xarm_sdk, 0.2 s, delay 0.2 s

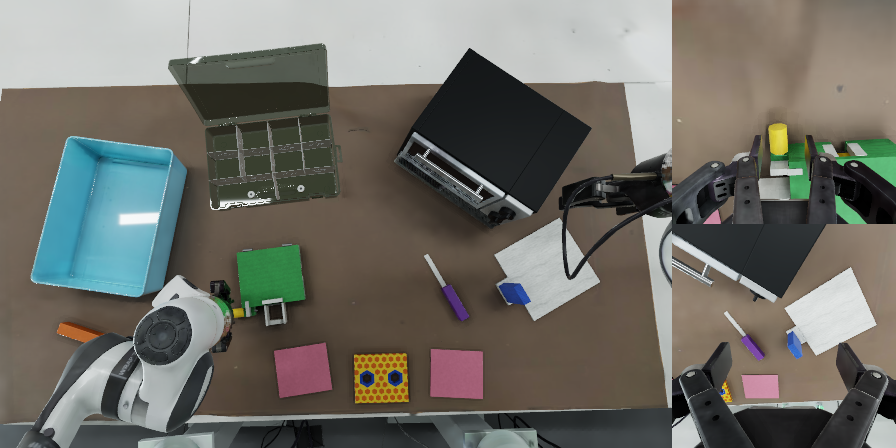R 561 -384 318, 0 3 -100, -9 -100 -3, 87. L 385 242 56, 0 4 -100, 100 6 0, 40. Camera 458 19 877, 14 -1 -99, -1 -100 1
right.set_servo_cartesian([561.0, -384.3, 318.2, -178.4, 0.3, -5.2])
right.set_gripper_position(845)
left.set_servo_cartesian([385.0, 242.1, 56.1, 180.0, -2.0, 93.5])
left.set_gripper_position(393)

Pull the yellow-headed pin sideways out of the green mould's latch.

left.set_servo_cartesian([378.6, 234.8, 47.9, 180.1, -1.2, 97.3])
left.set_gripper_position(388)
